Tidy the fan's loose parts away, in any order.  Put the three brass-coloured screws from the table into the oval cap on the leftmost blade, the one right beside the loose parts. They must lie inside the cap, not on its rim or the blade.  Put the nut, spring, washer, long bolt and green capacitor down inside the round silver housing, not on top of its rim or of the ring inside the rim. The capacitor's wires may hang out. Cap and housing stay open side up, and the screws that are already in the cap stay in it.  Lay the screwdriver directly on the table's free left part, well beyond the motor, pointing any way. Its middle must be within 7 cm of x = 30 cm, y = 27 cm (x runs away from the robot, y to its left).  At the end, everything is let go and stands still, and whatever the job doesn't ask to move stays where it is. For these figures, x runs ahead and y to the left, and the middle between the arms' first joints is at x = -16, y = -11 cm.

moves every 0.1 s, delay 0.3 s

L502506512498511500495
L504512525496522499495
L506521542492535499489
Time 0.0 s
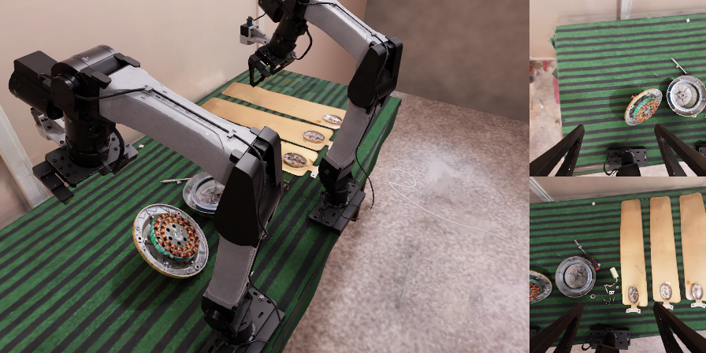C538 R494600484459588526555501583095 L419600370463589527558500581094

L507528553491544498492
L509531558490548499488
L509531558490550500492
L510530558490550502488
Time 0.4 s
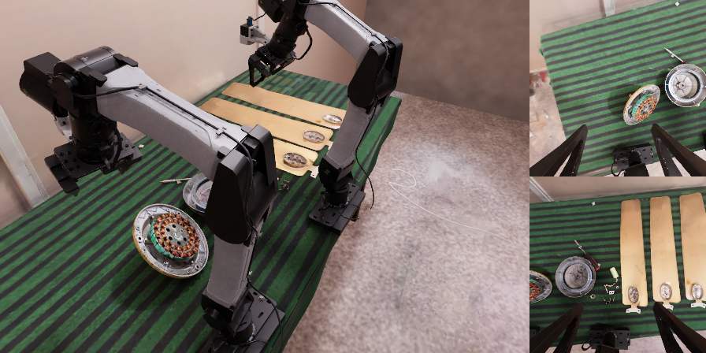C538 R494600484459588526555501583095 L420606381473592530579503562082

L509528558490551503492
L508524559492551506488
L507522559493551507492
L507523557494552509488
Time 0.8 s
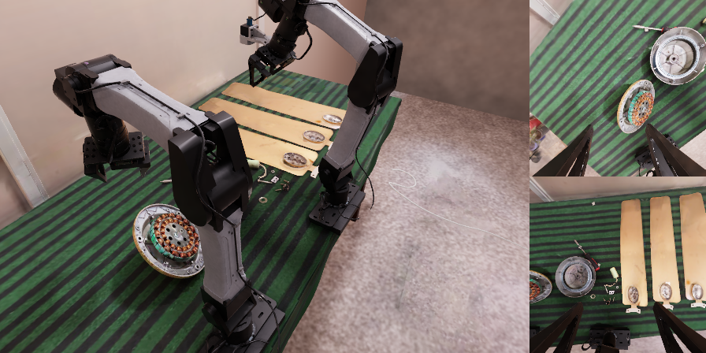C538 R494600484459588526555501583095 L424618399491596527599505515067

L506524556493552510491
L506525555494552511487
L506525555495552511492
L507526555496552512488
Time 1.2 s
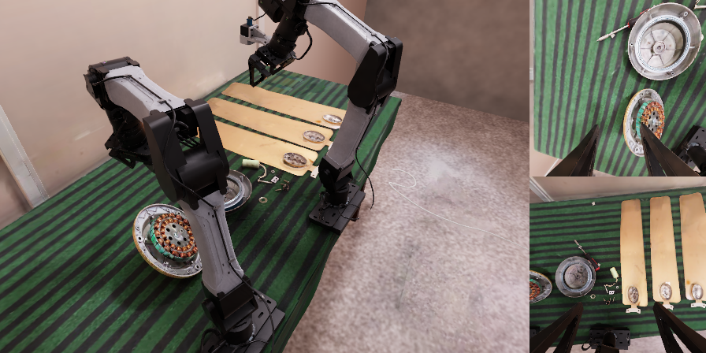C538 R494600484459588526555501583095 L427627419498597522592510462051

L507527555497553512492
L508531555497551511489
L509535554497548510492
L510543547495538507492
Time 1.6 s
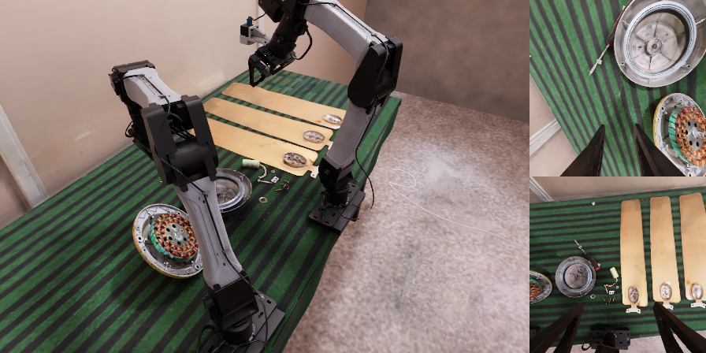C538 R494600484459588526555501583095 L429637438499598519559516421036

L512549540493530505500
L512548531492519502500
L511545523492511500500
L508528509493505499500
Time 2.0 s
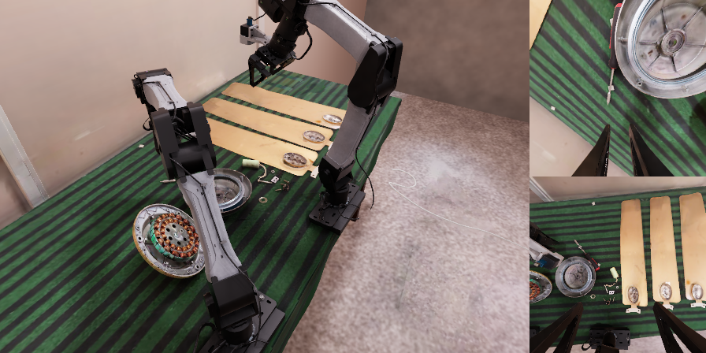C538 R494600484459588526555501583095 L432650457498598519520519404025

L505513497494502499500
L504502490495501499500
L504499491496501499500
L503499491496501498500
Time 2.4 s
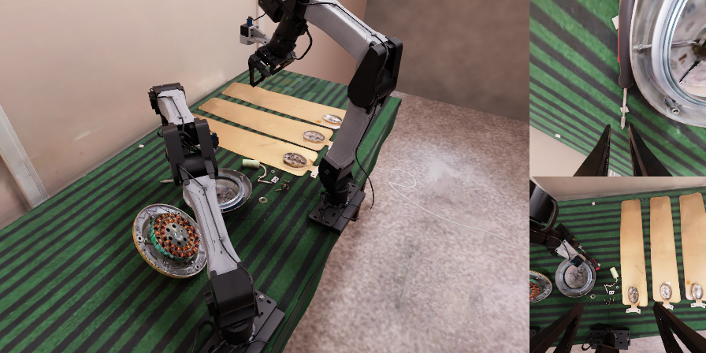C538 R494600484459588526555501583095 L434661465498599515511516402025

L503499491496500498500
L503499493497500499500
L503502495
L502503497
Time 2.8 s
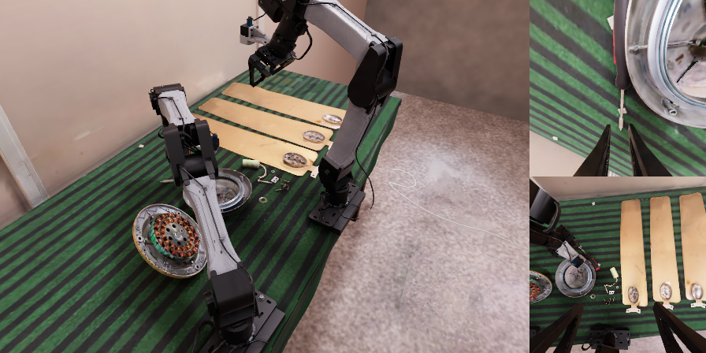C538 R494600484459588526555501583095 L435660464498599514511514402025

L501503497
L501503499
L500502500
L500502500
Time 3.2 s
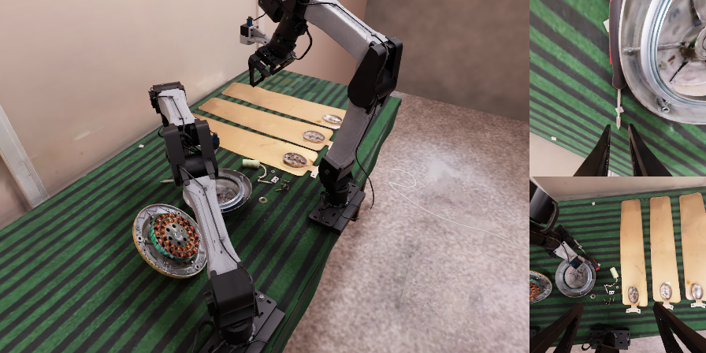C538 R494600484459588526555501583095 L435660463499599512511512401025

L500502500
L500502500
hold
hold
hold
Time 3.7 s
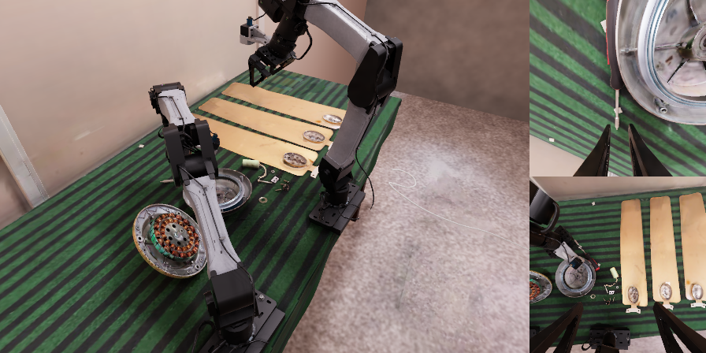C538 R494600484459588526555501583095 L435661462499599511511511401025

hold
hold
hold
hold
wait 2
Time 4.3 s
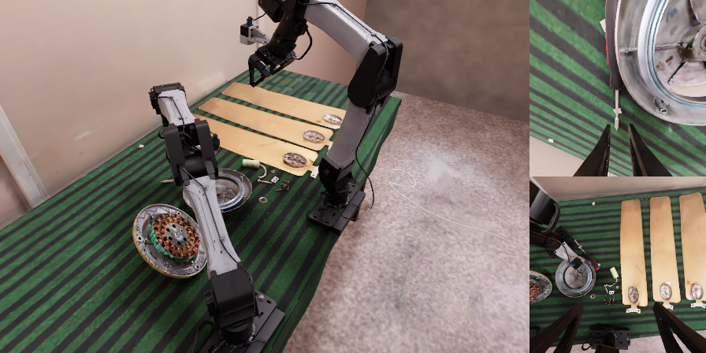C538 R494600484459588526555501583095 L435661463499599512511512401025

L500508504500501500500
L501517508499502500500
L501524510
L501529511500502500500
L503526506
L502522505
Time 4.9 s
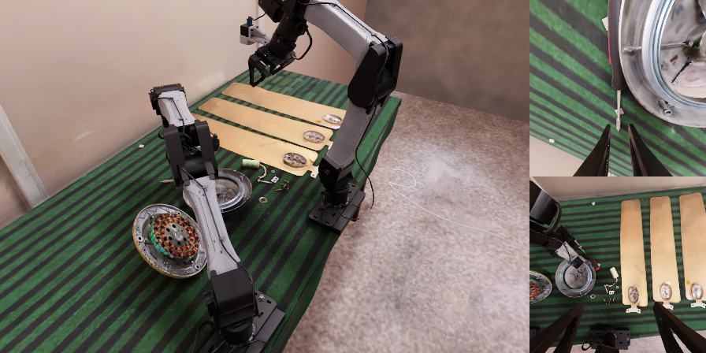C538 R494600484459588526555501583095 L435664465499599512511512401025

L501512506502501500500
L500501507503501501500
L501495506
L501495506
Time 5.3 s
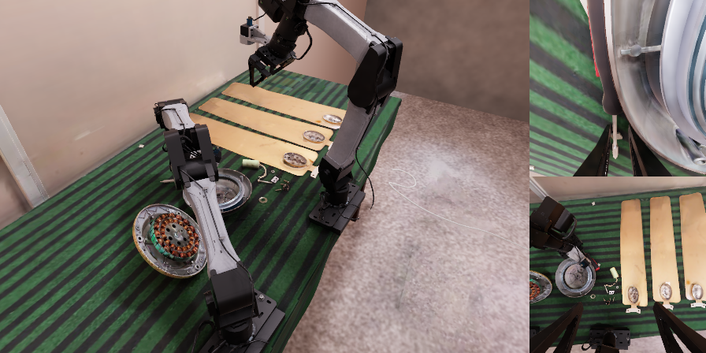C538 R494600484459588526555501583095 L435675464500600508510508401025

L502495506
L501495506
L502495506
L501495506
L501495506
L501495506
L501495504
L501496502
L500497500
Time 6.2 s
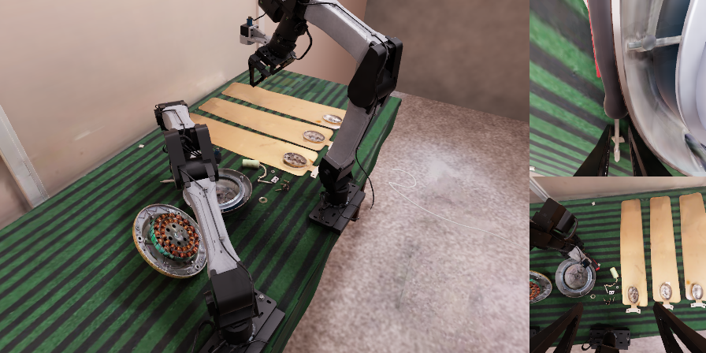C538 R494600484459588526555501583095 L435675465499600509509509401025

L500498499
L501500497
L501502496
L501503496
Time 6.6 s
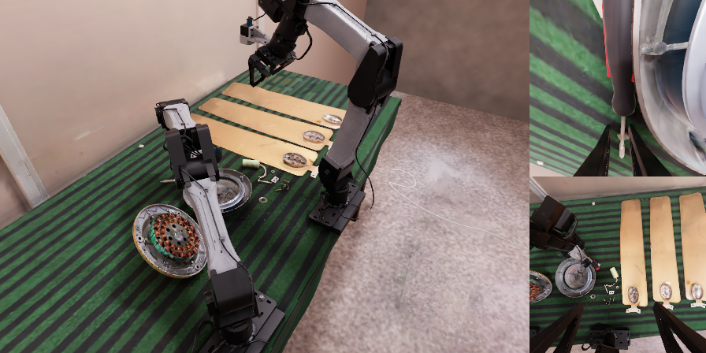C538 R494600484459588526555501583095 L435673466498599512509512401025

L501503496
L501502497
L501502498
L501502498
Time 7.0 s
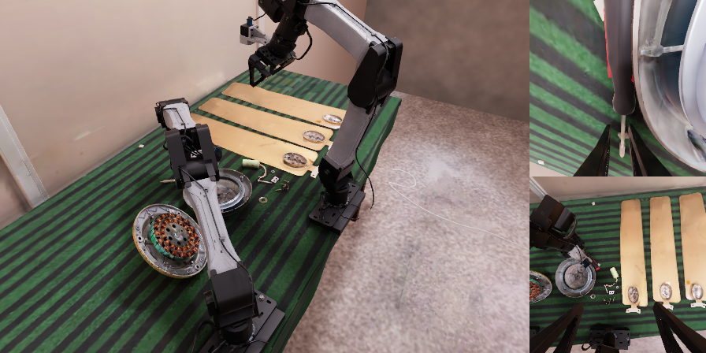C538 R494600484459588526555501583095 L436673466499599511509511401025

L500502498
L500503498499500500476
L500504499499500500476
L500504499500500500492
L500503499500500500495
L494496507504496500495
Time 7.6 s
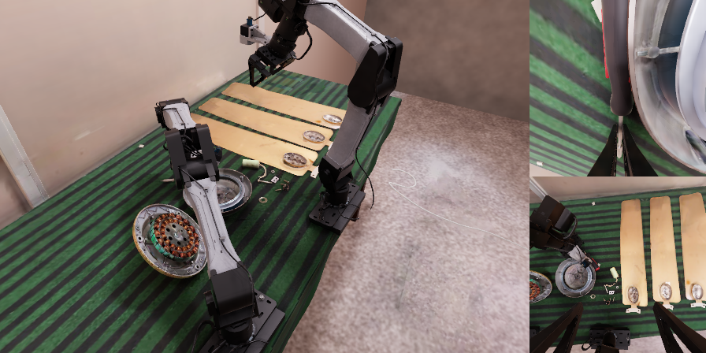C538 R494600484459588526555501583095 L436674466499599510509510401006

L489488515508492501495
L477475509510488502495
L467466501511484502495
L455458484509482502495
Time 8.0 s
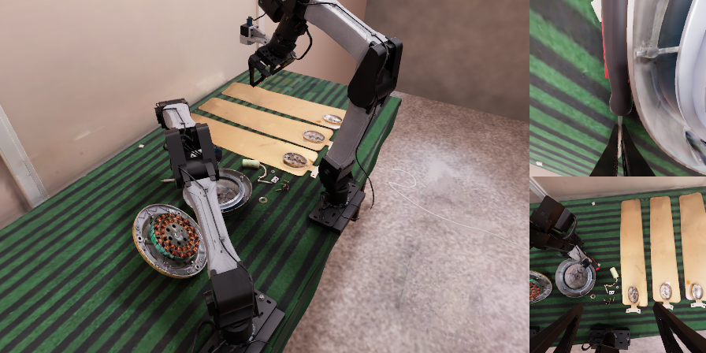C538 R494600484459588526555501583095 L436673466499599512510512401006

L447445474509480503495
L444440465510480505495
L445444456509480505495
L449461443506480504495
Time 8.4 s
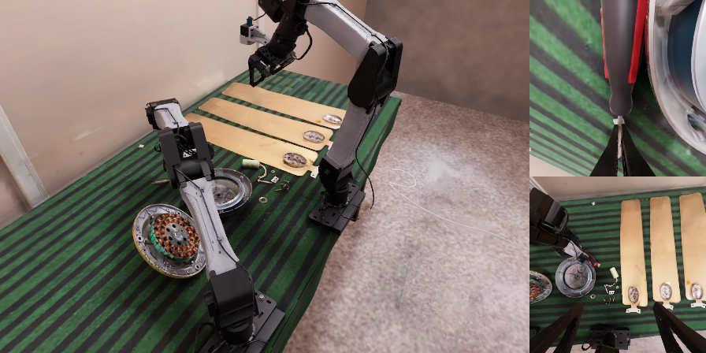C538 R494600484459588526555501583095 L426669461498599514525514404006

L449475439505479504495
L450486434503479503495
L449488434503479504495
L448487434503479505495
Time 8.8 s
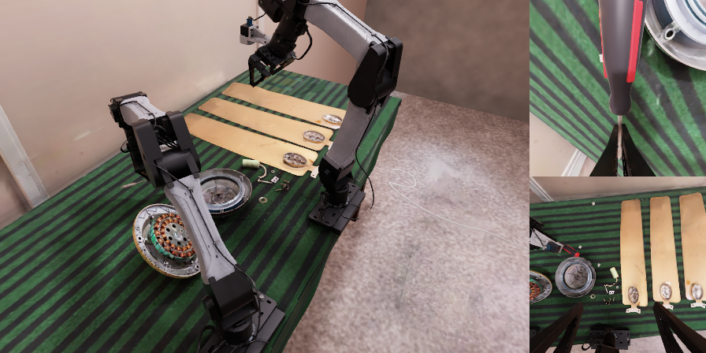C538 R494600484459588526555501583095 L411659441495599514544514411006

L449485433503479505495
L449484433502479505495
L450485431501480505495
L452487430501480504495
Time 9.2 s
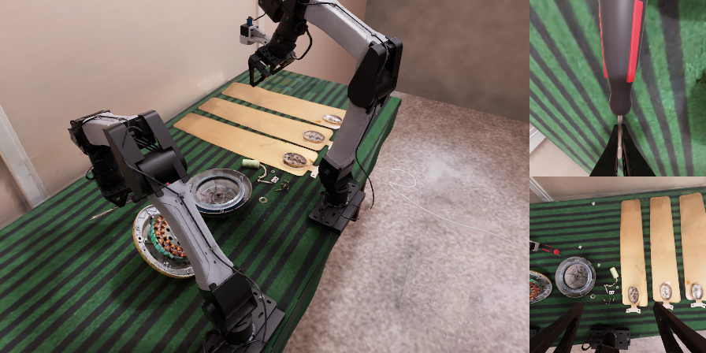C538 R494600484459588526555501583095 L397661417495599509564510424006

L455489427500481503495
L453489427499481503495
L452491428499481503495
L455506443499485504495
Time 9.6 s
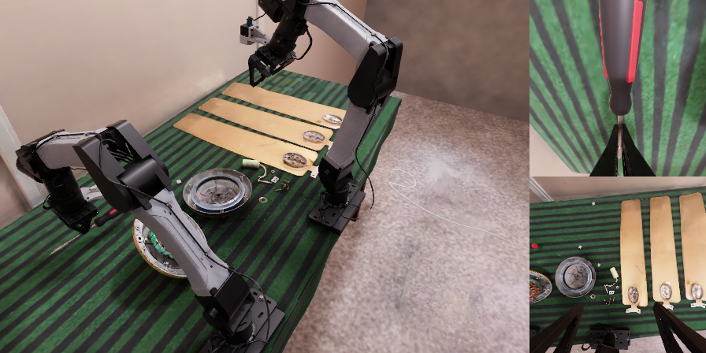C538 R494600484459588526555501583095 L382661393494600507580509441006

L462526454499488503495
L481539474498494500495
L489541488498497500495
L494527498
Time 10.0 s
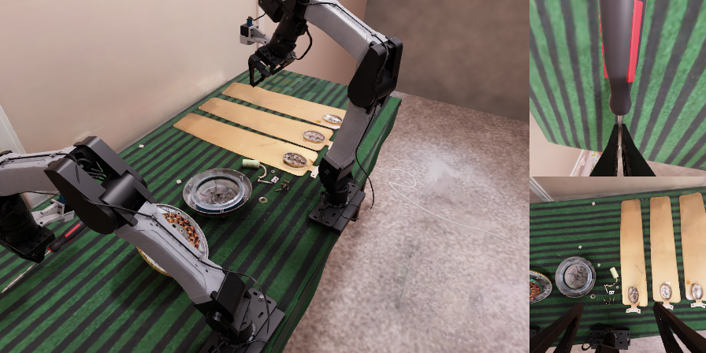C538 R494600484459588526555501583095 L368661371491599506590511459006

L492513500
L490504500499500504495
L491502500499500504495
L493502500499500503495
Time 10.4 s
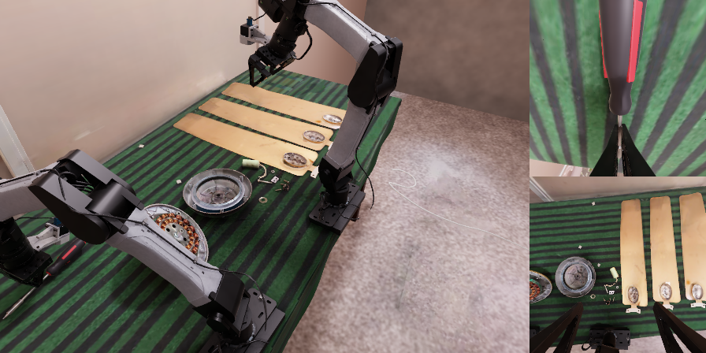C538 R494600484459588526555501583095 L368671368494600505592508461006

L494502499
L496502499
L497502499
L499503500
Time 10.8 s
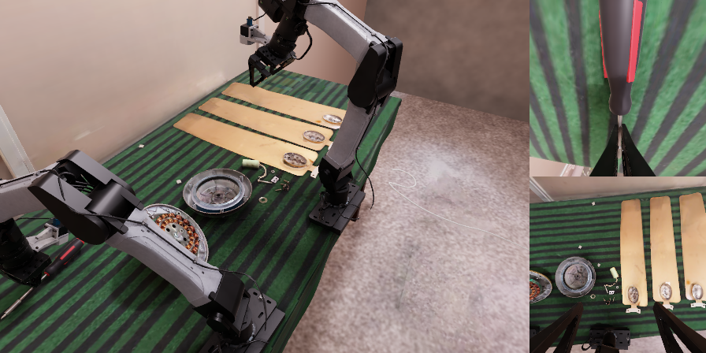C538 R494600484459588526555501583095 L367671368491600505591510461006

L500502500
L501502500
hold
hold
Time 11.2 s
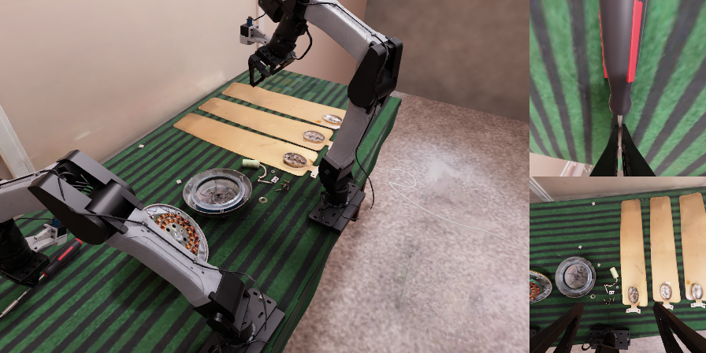C538 R494600484459588526555501583095 L366671368490599504591511461006

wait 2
R496514501499495496494 L500503500500500500525
R493528502497490493494 L500505500500500500525
R488551503495485486487 L502504500500500499518
R485566504493481482490 L503502500
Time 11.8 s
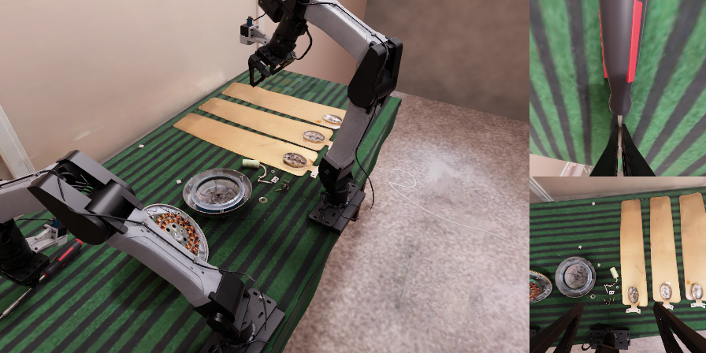C538 R494600484459588526555501584092 L366672368490599504591510461012

R482573504493478480485 L504490499500500498507
R482573505494478480490 L504479499500500498507
R482571505496478481487 L502464500500500501511
R483570505497479482491 L498450500501500506508
